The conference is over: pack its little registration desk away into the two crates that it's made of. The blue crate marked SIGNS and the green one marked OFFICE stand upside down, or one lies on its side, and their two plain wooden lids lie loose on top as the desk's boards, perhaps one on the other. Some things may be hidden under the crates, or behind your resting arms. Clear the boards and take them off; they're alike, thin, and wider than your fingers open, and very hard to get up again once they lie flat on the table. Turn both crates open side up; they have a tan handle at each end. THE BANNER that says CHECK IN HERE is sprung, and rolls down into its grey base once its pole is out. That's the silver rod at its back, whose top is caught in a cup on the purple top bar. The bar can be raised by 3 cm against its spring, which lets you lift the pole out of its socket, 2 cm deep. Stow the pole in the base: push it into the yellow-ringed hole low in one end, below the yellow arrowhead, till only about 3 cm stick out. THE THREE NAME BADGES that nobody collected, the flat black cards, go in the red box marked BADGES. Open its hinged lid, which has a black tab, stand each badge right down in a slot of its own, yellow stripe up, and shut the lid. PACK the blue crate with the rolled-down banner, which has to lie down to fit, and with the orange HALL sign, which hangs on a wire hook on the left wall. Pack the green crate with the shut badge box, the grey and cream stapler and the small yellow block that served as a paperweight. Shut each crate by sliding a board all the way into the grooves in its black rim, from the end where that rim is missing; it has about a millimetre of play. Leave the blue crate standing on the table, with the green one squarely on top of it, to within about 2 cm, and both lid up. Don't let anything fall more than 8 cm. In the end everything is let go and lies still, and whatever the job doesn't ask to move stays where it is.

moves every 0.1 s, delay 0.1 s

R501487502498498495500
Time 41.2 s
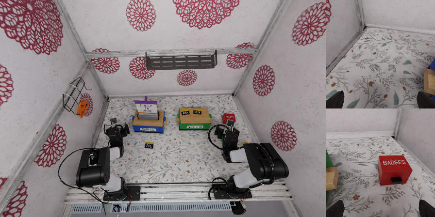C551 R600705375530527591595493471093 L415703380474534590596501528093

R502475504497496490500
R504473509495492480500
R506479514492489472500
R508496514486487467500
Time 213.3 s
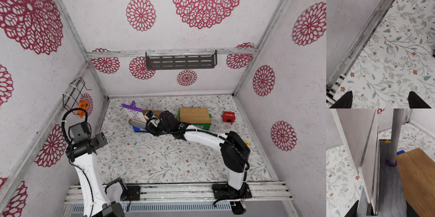C551 R468680360422548541548503587049 L403672334471582549586500551072

R484448475512522515490
R485448475511524516490
R487448477510523516490
R488453476509524516490
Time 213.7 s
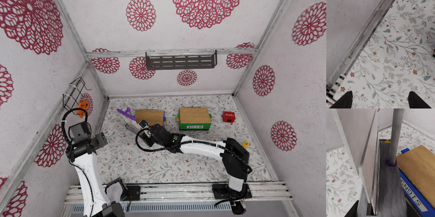C551 R462680348431547555561498579049 L403672334471582549586500551072

R488457476508525515490
R491458485508522515490
R488468487507521515490
R489484487506522514490
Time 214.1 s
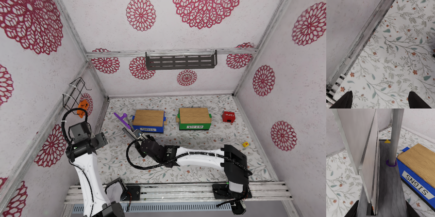C551 R458676337438542566572497570049 L403672334471582549586500551072

R489502488505521511490
R490513488505519510490
R494502494505514511490
R496501501505512512490
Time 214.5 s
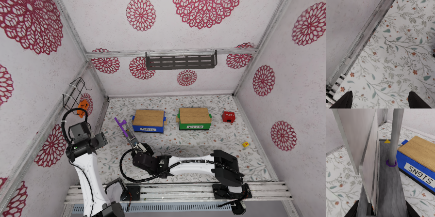C551 R455687331447543573579494560049 L403672334471582549586500551072

R497502505506511514490
R497504505506510514490
R497518504505509511490
R497522502504507510490
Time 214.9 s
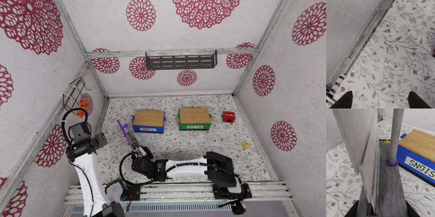C551 R456694331450541577583495556049 L403672334471582549586500551072

R496519502505506511490
R496506502505505512490
R495499503505505513490
R494494503506505514490
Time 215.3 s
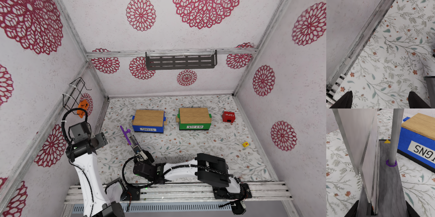C551 R456706331451542577583495556049 L403672334471582549586500551072

R494494503506505513490
R496497503505505512490
R498497502505505510490
R498495502505505510490
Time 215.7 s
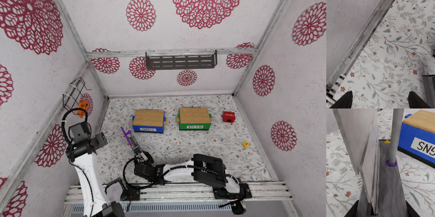C551 R455709331450541577583496556049 L403672334471582549586500551072

R497493502505505510490
R497493502505505510490
R498493502505505510490
R499493502505505509490
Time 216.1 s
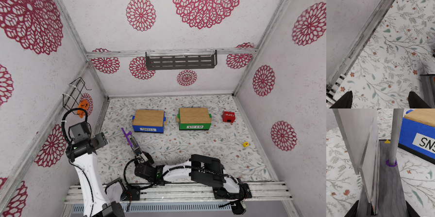C551 R455712331450540577583497556049 L403672334471582549586500551072

R499490502505505509490
R499487502505505509490
R499485501505505509490
R499485502505505509490
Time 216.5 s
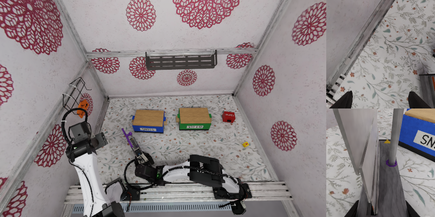C551 R455713331450540577583497556049 L403672334471582549586500551072

R499486502505505509490
R499486502505505509490
R499486502505505509490
R500486501505505508490
R500487502505505508490
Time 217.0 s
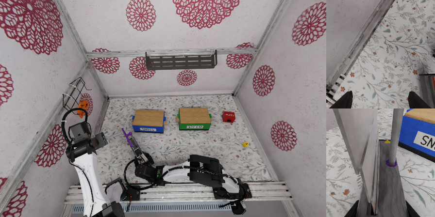C551 R455713331450540577583498556049 L403672334471582549586500551072

R500487502505505508490
R500487502505505508490
R500487501505505508490
R500487501505505508490
R499487502504504508490
R499488502503504507490
R499488503503504507490
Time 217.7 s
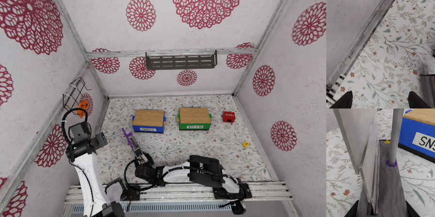C551 R455712331450538578584498555049 L403672334471582549586500551072

R499488503503504507490
R499488502503504507490
R499489503503504507490
R499488503503504507490
R499488503503504507490
R499488503503504507490
R499488503503504507490
R499488503503504507490
R499489502503503506490
R498492501502502505490
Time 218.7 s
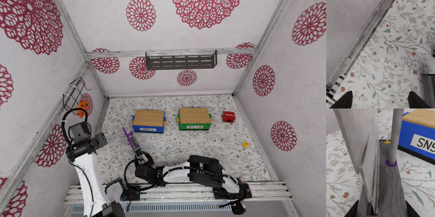C551 R455711332451535580585500553049 L403672334471582549586500551072

R498495500502501503490
R499498499
hold
hold
